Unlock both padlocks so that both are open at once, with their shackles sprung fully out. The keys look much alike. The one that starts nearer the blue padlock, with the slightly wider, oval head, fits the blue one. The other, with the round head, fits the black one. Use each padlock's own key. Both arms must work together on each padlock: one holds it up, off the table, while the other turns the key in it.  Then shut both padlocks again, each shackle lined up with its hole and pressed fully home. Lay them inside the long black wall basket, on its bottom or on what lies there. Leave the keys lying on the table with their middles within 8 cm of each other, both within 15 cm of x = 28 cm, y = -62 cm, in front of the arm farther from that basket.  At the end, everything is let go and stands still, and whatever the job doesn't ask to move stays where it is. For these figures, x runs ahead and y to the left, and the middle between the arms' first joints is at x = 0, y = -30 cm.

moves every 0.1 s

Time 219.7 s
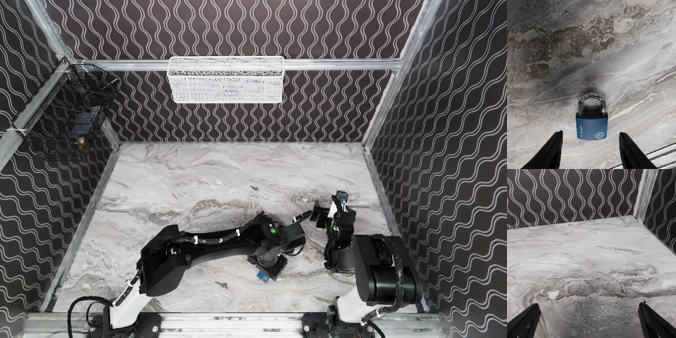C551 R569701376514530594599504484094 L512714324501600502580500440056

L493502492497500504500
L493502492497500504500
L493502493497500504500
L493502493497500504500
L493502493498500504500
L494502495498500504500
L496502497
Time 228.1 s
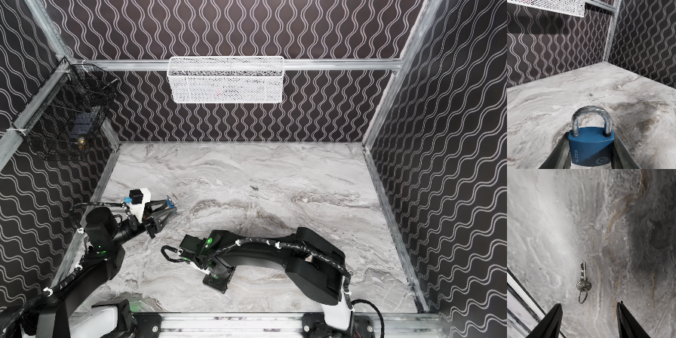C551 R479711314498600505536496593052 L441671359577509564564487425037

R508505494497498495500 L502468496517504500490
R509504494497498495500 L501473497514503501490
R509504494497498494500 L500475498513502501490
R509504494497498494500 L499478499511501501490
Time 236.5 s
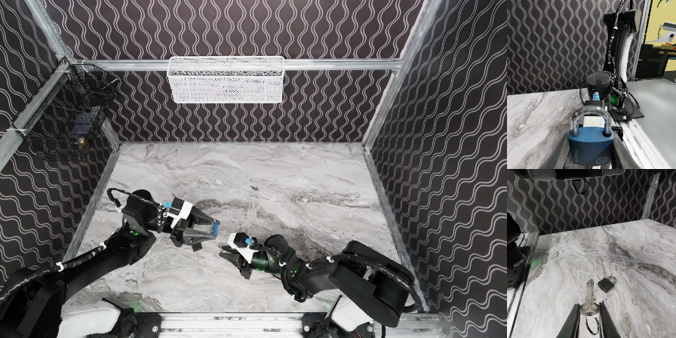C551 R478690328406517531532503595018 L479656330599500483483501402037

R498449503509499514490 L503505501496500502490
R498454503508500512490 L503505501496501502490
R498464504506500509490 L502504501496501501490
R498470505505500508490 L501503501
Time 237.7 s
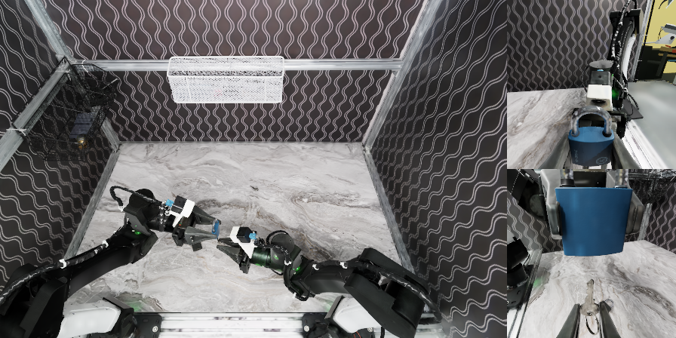C551 R478678329405505531532500595018 L480657330598500483483498402037

R500498501 L500502498
L500503499
L500503499
L500502499
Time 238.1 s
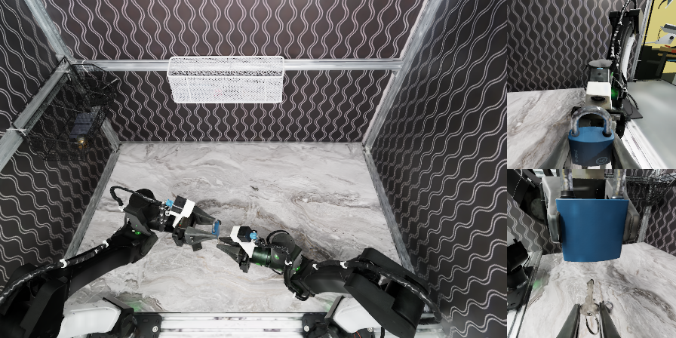C551 R478677329405503531531499595018 L480657330598500482482498402037

L500502499
hold
R500502500
R500502500
hold
hold
R500502500
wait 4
R501500498496499499490
R501499497493497499490
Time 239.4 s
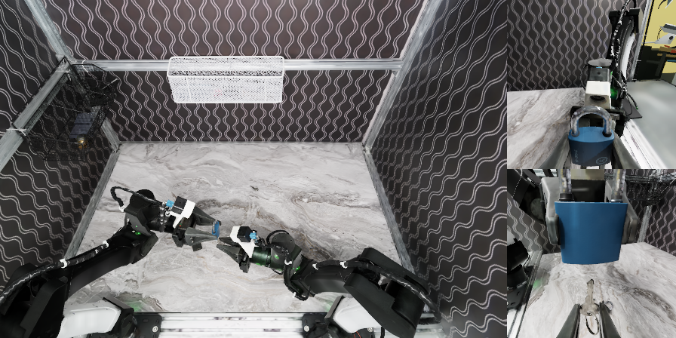C551 R478678329405504531531500595018 L480657330598500482482497402037

R502497495490496499490
R503494494488495500490
R502491494491496501490
R501489496495497501490
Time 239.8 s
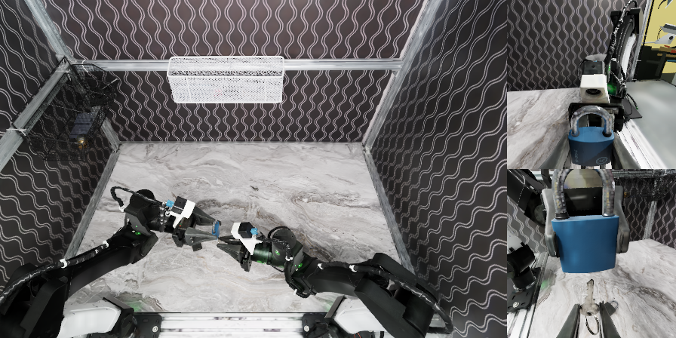C551 R478675329404506527528505596018 L480657330598500482482497402037

R501492497497498500490
R501495498
R501498498
R501499498
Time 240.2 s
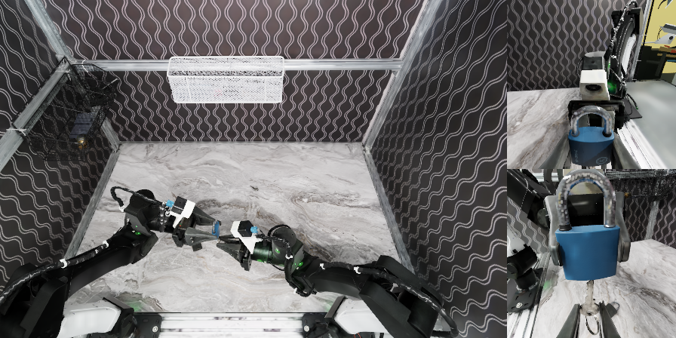C551 R478674329404506526527506596018 L480657330598500482482497402037

R501498498
R501498498
R501497499
R501498499
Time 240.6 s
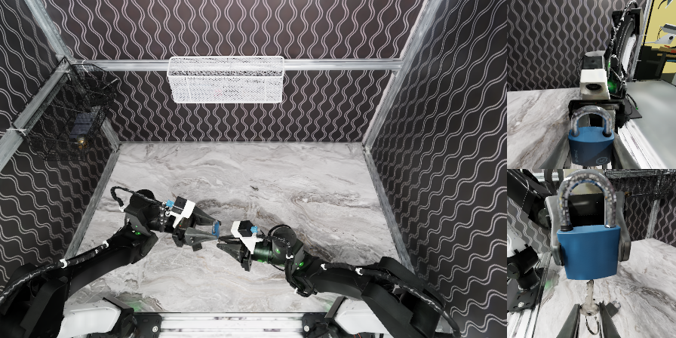C551 R478674328404506526526507596018 L480657330598500482482497402037

hold
hold
hold
hold
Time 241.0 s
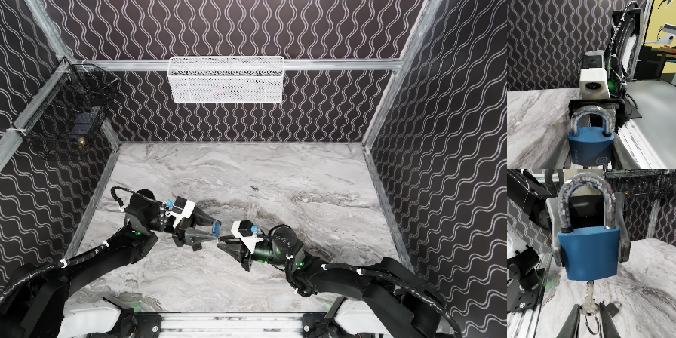C551 R478674328404506526526508596018 L480658330598500482482497402037

R500498500
R500497500501500501490
R500495500502500501490
R500493501
R500491501504500501490
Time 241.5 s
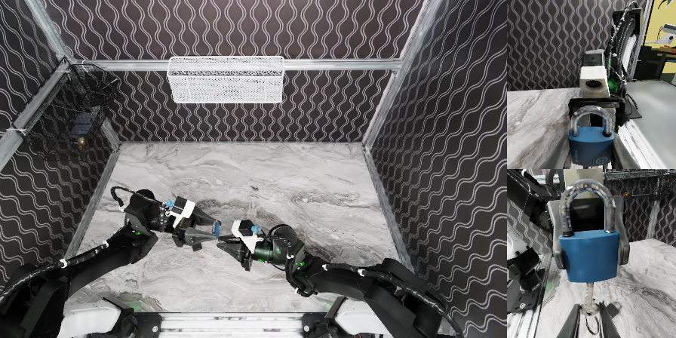C551 R478673328404506526526508596018 L480658330598500482482497402037

R500490501504500501490
R499489502505500501490
R498486502506500502490
R498486502506500502490
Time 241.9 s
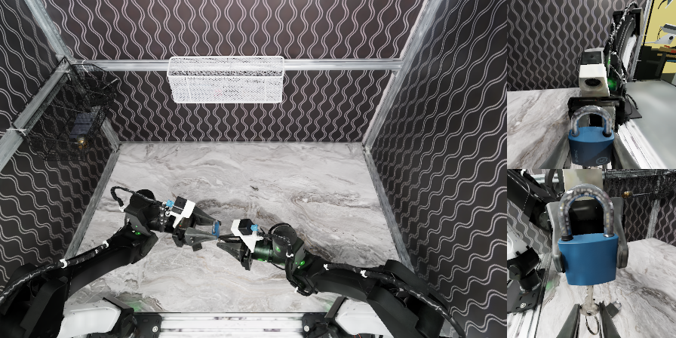C551 R478673328404507526526508596018 L480657330598500482482497402037

R498483502507501503490
R498480502508502503490
R498481502508502503490
R499482503508501503490
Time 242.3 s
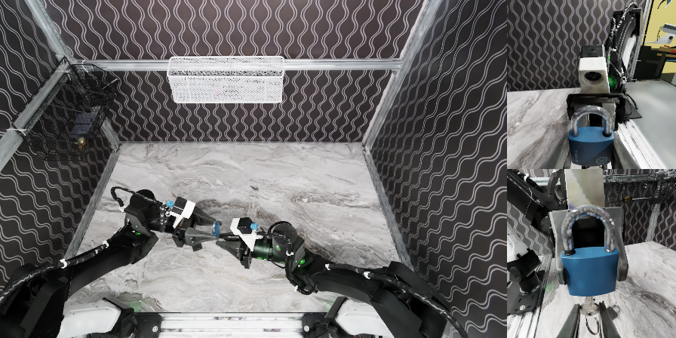C551 R478670328403506526526506596018 L480657330598500482482497402037

R499482504508500503490
R499480504509499503490
R498478502509498504490
R499475502510499505490
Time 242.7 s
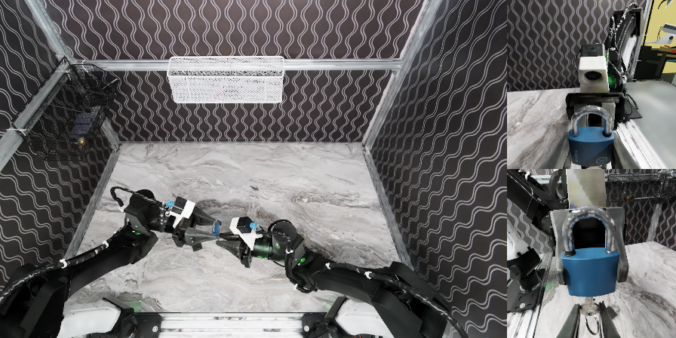C551 R478670329403507524524504597018 L480657330598500482482497402037

R499472501510499505490
R499473502510500506490
R499473502510500506490
R499473502510501507490
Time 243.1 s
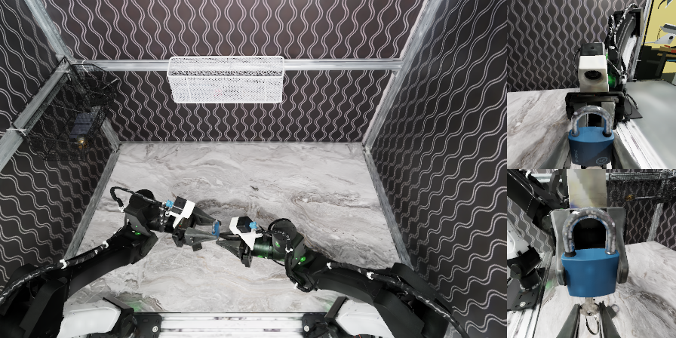C551 R478670329403508524524504597018 L480657330598500482482498402037

R499474502510501507490
R499474502510501507490
R499474502510500507490
R499474502509500507490
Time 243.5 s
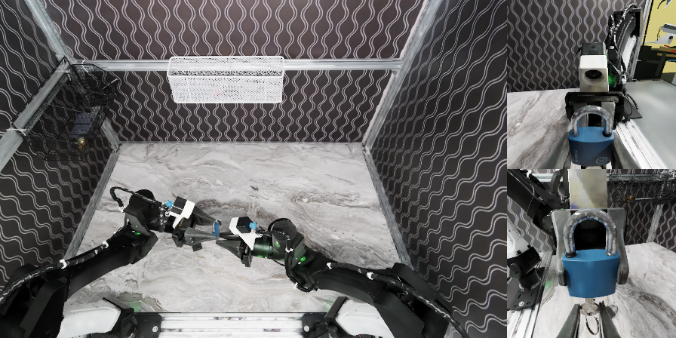C551 R478669329403508524524502597018 L480657330598500482482498402037

R499475501508500507490
R499476501507501507490
R499478501506500506490 L500503501
R499479501506500506490 L500503501
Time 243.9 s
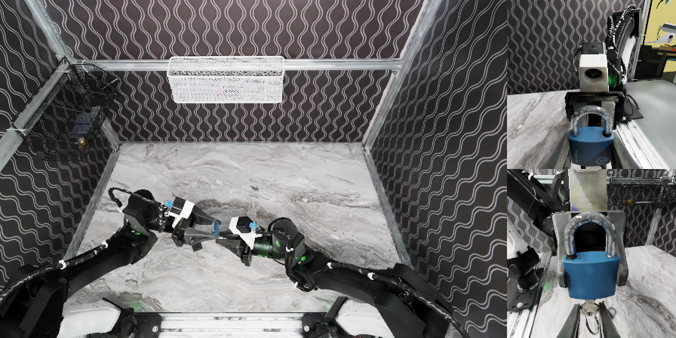C551 R478668329403506524524500597018 L480656330598500482482501402037

R500481502505500506490 L500504501497500502490
R499483500504500505490 L500506501497500502490
R500487500503500504490 L500508501496500502490
R500495500 L501509500496500502490
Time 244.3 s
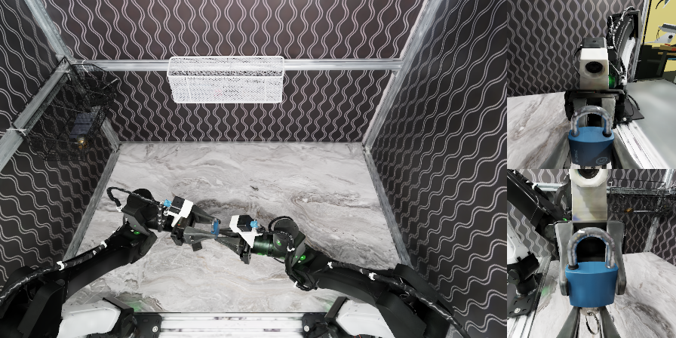C551 R477665329403502524524498597018 L480655330598499482482502402037

R501495500 L501510500496500502490
R500496500 L500510500496500502490
R500502500500493501490 L500510501496500502490
R500508499498485501490 L500510501496500502490
R500510499498477500490 L500510501495500502490
R499512498496472499490 L501510500495500502490
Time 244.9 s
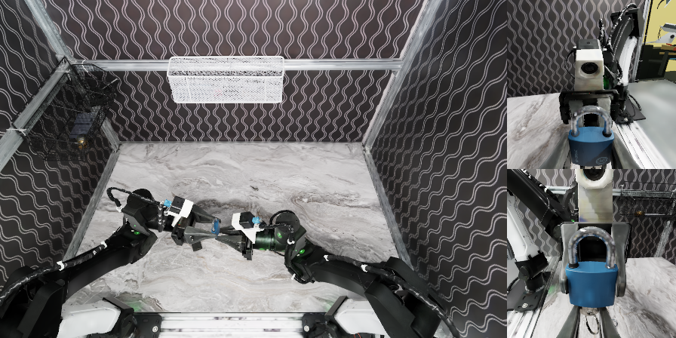C551 R478664330401501514514497599018 L480655330599499483483502402037

R499514496495470498490 L500510498495501503490
R500516494494469497490 L500511497495502503490
R501518492493468496490 L500511496495502503490
R501520491492468495490 L501511496495503503490
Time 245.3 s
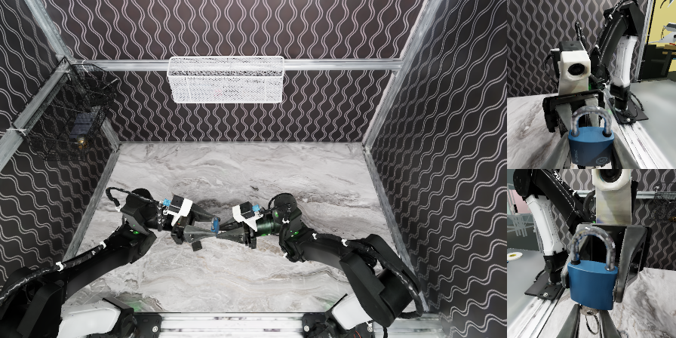C551 R477664331402499481482495598018 L479654331599499485485503401037

R502520491492476494490 L501512496495503503490
R502521492491486493490 L501513496494503503490
R502521493490493493490 L501513496494503503490
R502522494490495493490 L501514496493502503490
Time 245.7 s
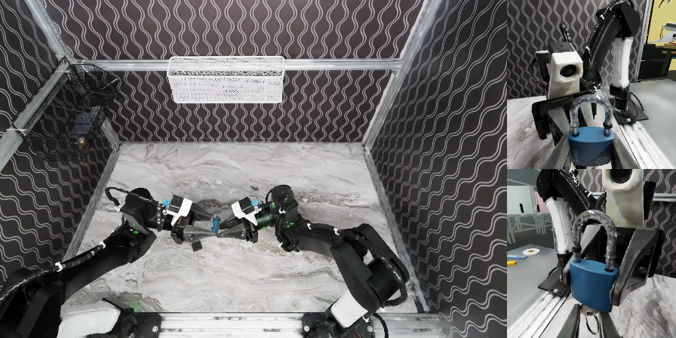C551 R477663331405498470470494595018 L480654331599499484484504401037

R501522494490496492490 L501514497493502503490
R501522495490496492490 L500515497493502503490
R501522496490496492490 L500515498493502503490
R502522497489497493490 L500515498493501503490
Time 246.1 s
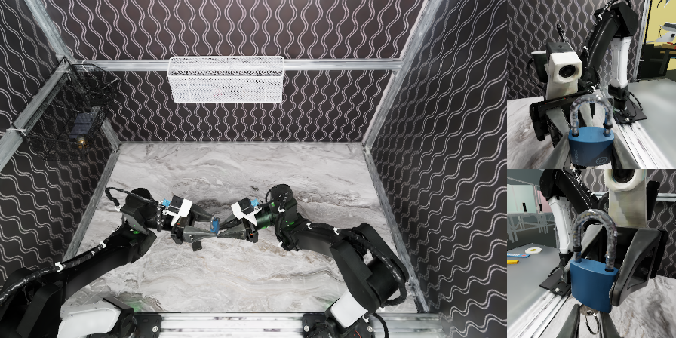C551 R477664331405499468468493595018 L479654330599499483483504402037

R501521497489498493490 L501515499493501503490
R501518497490499493490 L501512499494500503490
R501514497491500494490 L501507499496500502490
R502511499493501495490 L500505499497500501490
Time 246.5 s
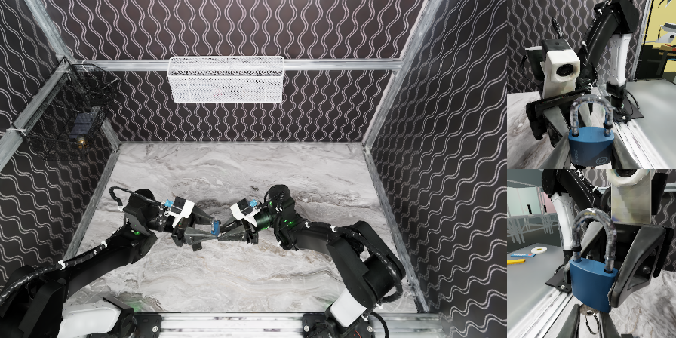C551 R477667330406500465465499594018 L480657330598500483483499402037

R501509499494502496490 L500503500
R501507500495511496490
R501505500496519495490
R501502501496526495490 L500496500
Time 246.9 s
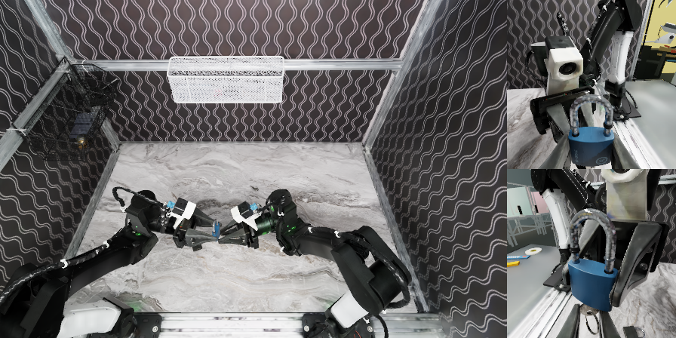C551 R478669329403503475475503597018 L480659329598501482482496402037

R500501502497529496490 L499494501
R499501505498531498490 L499495502
R499502507498531499490 L499495503
R499502508498532499490 L499495503
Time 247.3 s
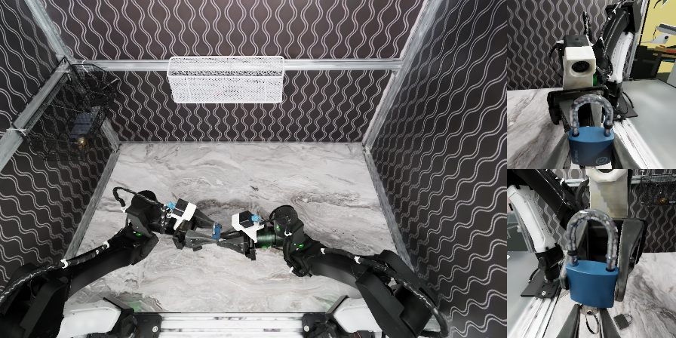C551 R478668327400505502503503600018 L480659328598501479479496402037

R499502509498533500490 L500495504502498499490
R499505509497526499490 L500495504
R500509509496518499490 L500495503502498499490
R502513507495508498490 L500496503503498499490
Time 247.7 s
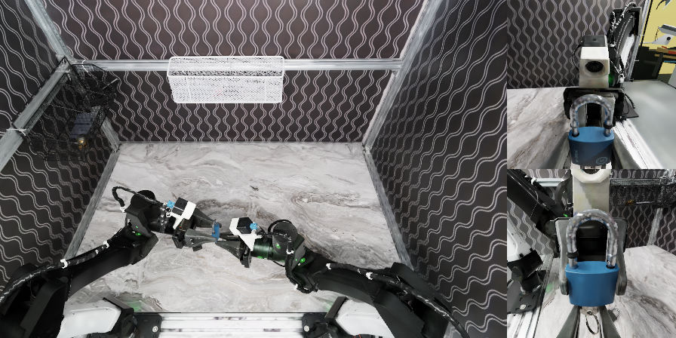C551 R478668328403505524524503597018 L480659329598501481481495402037

R503517504494502498490 L501495501503500499490
R502520501493502498490 L501496499503500499490
R501524500492504498490 L501496499503500499490
R502527499491502497490 L501495499504501499490
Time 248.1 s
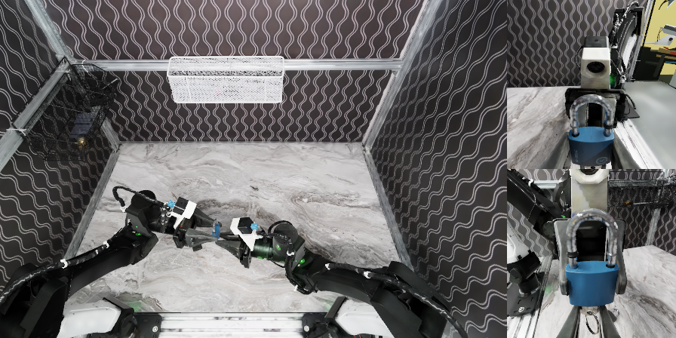C551 R478669328403503525525504597018 L480659330598501482482494402037

R504531500490500495490 L500495499504501499490
R503533499489500494490 L500495499504501499490
R502535498489501494490 L500494499504501499490
R502534498489501493490 L500493499504501498490
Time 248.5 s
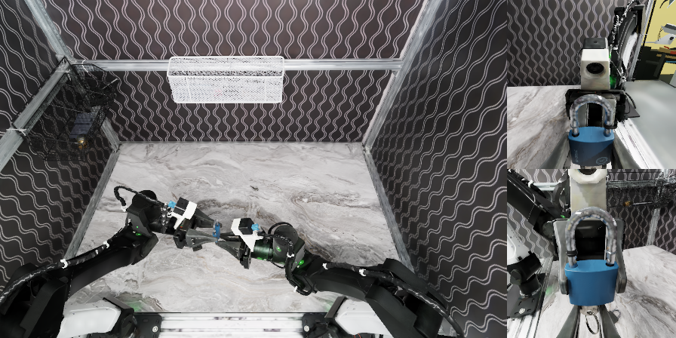C551 R478670328403502525525506597018 L480659330598502482482494402037

R503533498490501493490 L500493499504501498490
R503530500490502493490 L500493500503501498490
R502524500492502494490 L500497499
R502520501493502495490
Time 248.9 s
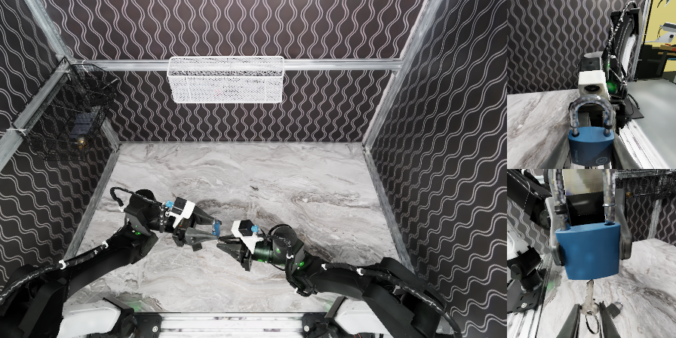C551 R478673328403506525525508596018 L480657330598500482482500402037

R502518501494502496490 L499504499497500501490
R501516501494501496490 L499505499497501501490
R501510502496501498490 L499505499497501501490
R500504502 L500505499497501501490
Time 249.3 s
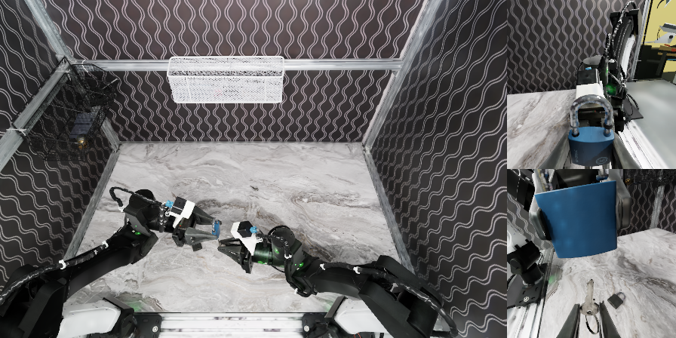C551 R478678327404511525526513596018 L480656330598500482482499402037

L500505499
L500505499
R501497501 L500505500
R500497501 L500504500
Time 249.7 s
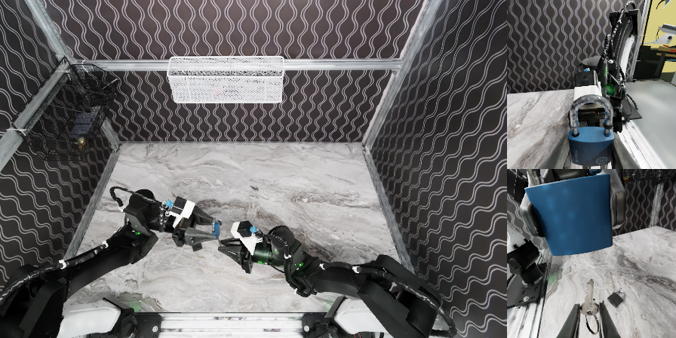C551 R479679328404512525526514595018 L480657330598500481481498402037

R500497500 L500504500
R500497500 L500503500
R500497500 L500502500
R500497500
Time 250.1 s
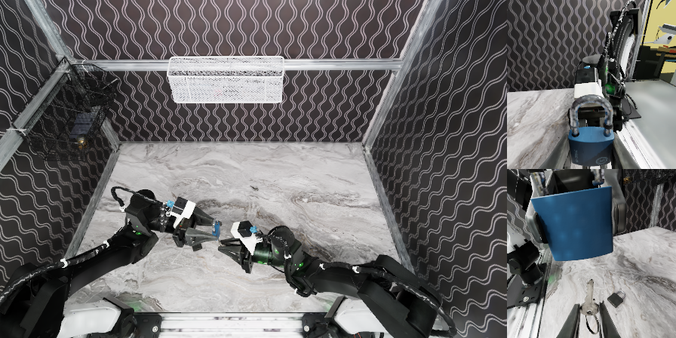C551 R479678328404511525526513595018 L480657330598500481481497402037

R500498499
hold
hold
hold
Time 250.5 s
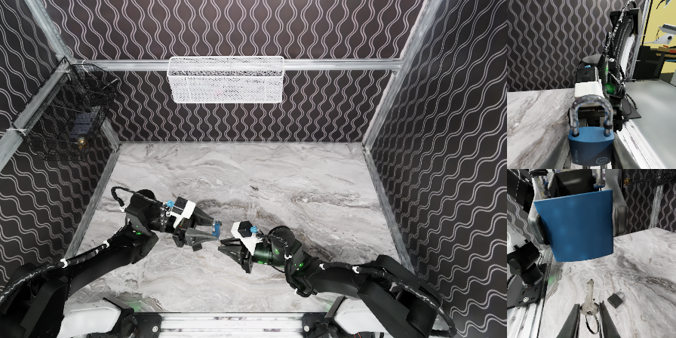C551 R479678328404511525526513596018 L480657330598500481481497402037

R512502499500500498490 L490503503500498503490
R524506497500500496490 L480507506499497506490
R541512498498500489490 L469513512497494512490
R550520498496498482490 L465516513496493517490
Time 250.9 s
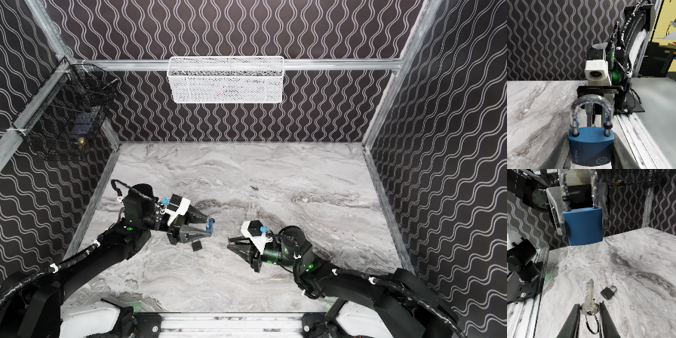C551 R487677329405512530531511594018 L474660335599506488488495401037

R556531500492496472490 L463527512493491525490
R557544498488494464490 L459540511488489532490
R557548497484492460490 L454552513484485539490
R559548492482490458490 L451557513482484544490
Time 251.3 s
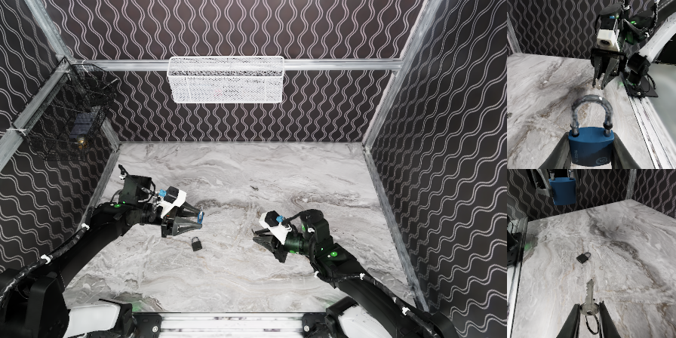C551 R506683337415540534539504592018 L465668343596528501505488401037

R563549489481490458490 L451556509482485545490
R565547485480490458490 L455552504482487543490
R567544483480490458490 L458548505484487540490
R566540483481490459490 L458544511485486538490
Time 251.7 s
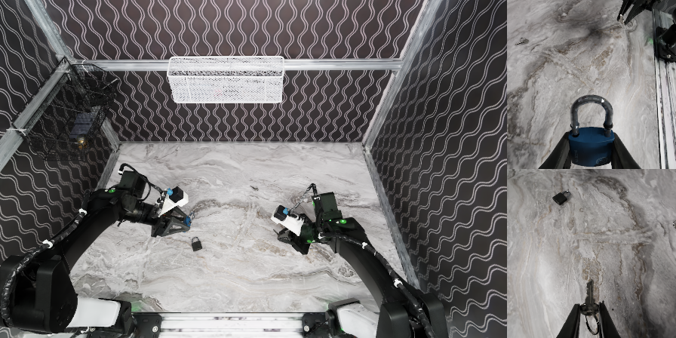C551 R525694342438574525539501592018 L452684348576565507526479406037

R567536485482491459490 L457541516486484538490
R568533487483493459490 L457539519486483538490
R568531489484494460490 L456537520487482538490
R568529492484495461490 L456537520487482538490
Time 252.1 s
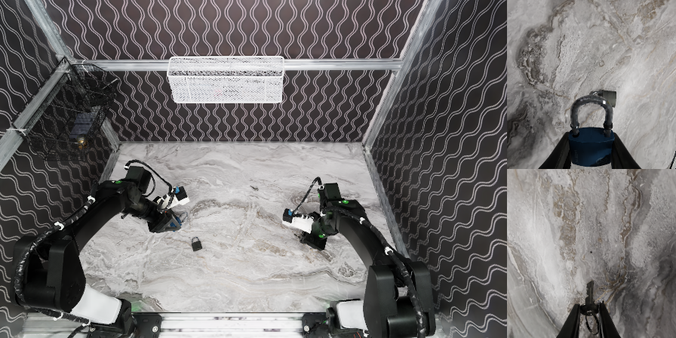C551 R545704344471594515536497593018 L439697355547588508549482415037

R559528492485495466490 L457536518488482537490
R550527492486496471490 L458535517488482537490
R534526490489496480490 L463533514490485533490
R523525491492497487490 L468531513492487529490
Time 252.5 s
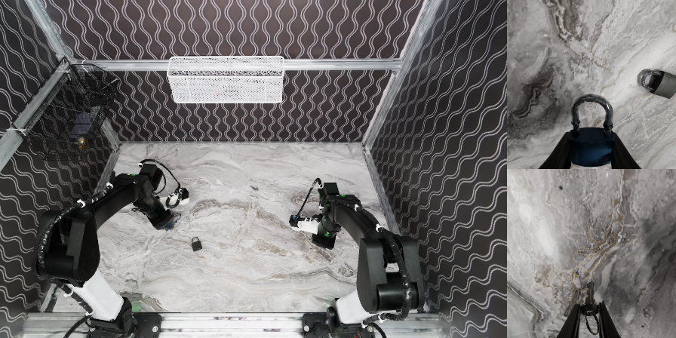C551 R558713346496600508533494594018 L428711361515599501566491425037

R513522489493497493490 L476528508495490521490
R508521485492498496490 L484525505497493515490
R505515484492498498490 L490519503499496510490
R503511484492498499490 L495517499499498506490
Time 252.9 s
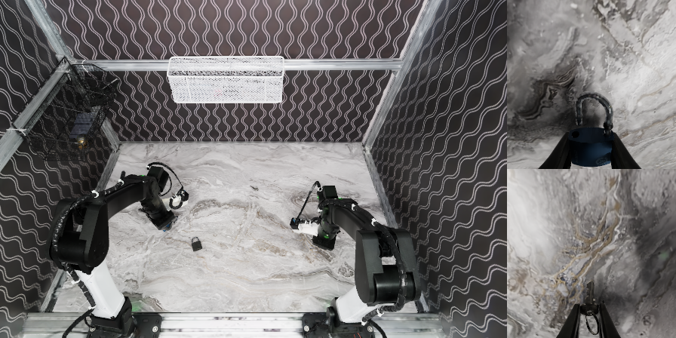C551 R560717347501600508533492594018 L423718364502600500572498430037

R502507484492498499490 L497514495497500504490
R501506482491498500490 L499510493497500504490
R501505480491499500490 L499506493497501503490
R501505479490499500490 L499503492497501503490
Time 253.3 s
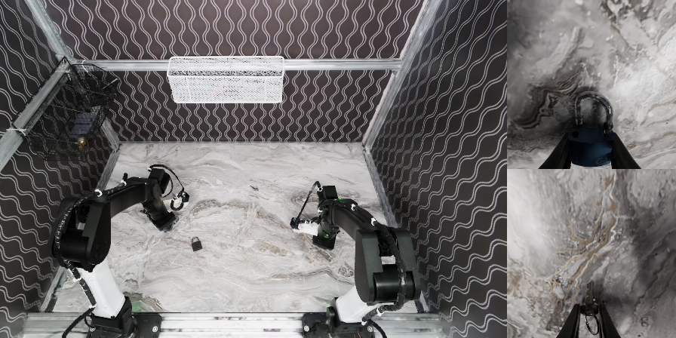C551 R560718348501600510532490594018 L423721365501600501572500431037

R501505479490499500490 L499503491496501503490
R501504480490499500490 L499502491496501503490
R501504481491499500490 L499502491496501503490
R501503483492499500490 L499502491496501502490
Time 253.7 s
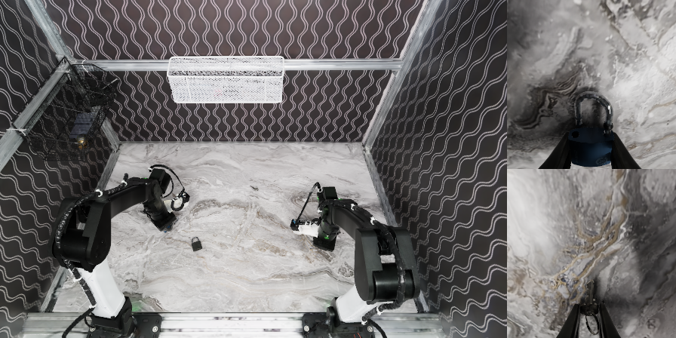C551 R561719346501600506532494595018 L423721365500600501572501430037

R500501486494499500490 L499502491496500502490
R500500491496499500490 L499501493497500501490
R499500495 L500501495
R499500498 L500501498
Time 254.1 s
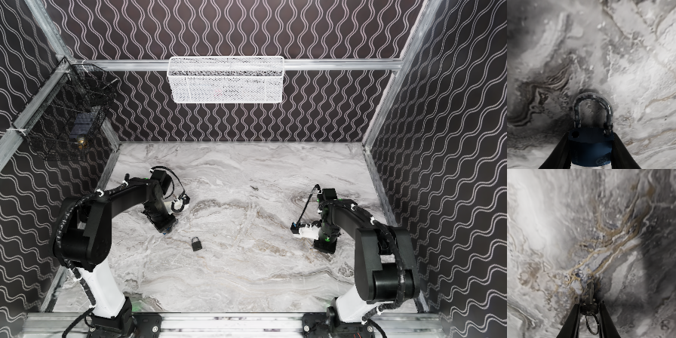C551 R561719343501600502531498595018 L422722363498600498571500430037

hold
hold
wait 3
R500499501 L500499501500500500520
R500497501 L500499501500500500520
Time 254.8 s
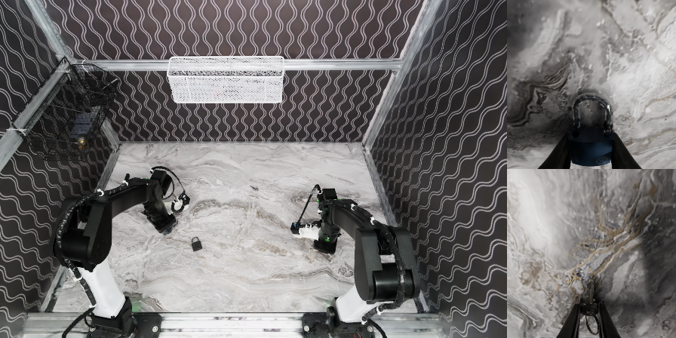C551 R561719343501600501531498595018 L422722362498600498572500430046

R500497501500500500515 L500499501500500500518
R500497501500500500515
R500497502501500500513
R500497502
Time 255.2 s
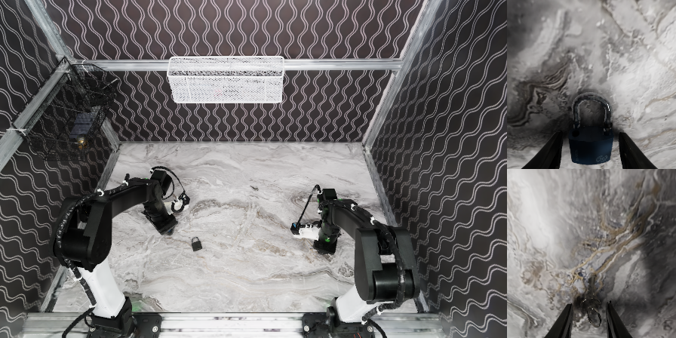C551 R561719343501600501531499595031 L422722362498600498572500430056

R500498502
R500497502
R500498502 L500493502
R500498502 L500486502
R500490503 L501477502
R499483502 L501469501
